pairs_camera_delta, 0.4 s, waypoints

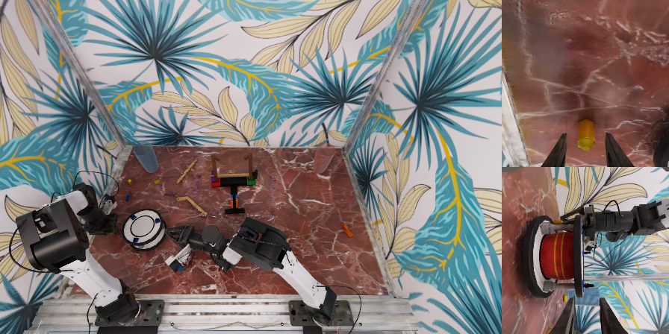R -295 239 852, -96 -22 15, 2 -62 -78, 26. L -547 254 918, -2 63 78, 100 -5 7, 36. Camera 911, 2 -63 -78

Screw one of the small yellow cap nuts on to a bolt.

R: position x=+0 y=+0 z=+0 grip=+1 | L: position x=+0 y=+3 z=+7 rotation rx=+0.2 ry=-0.5 rz=-0.3 grip=+1
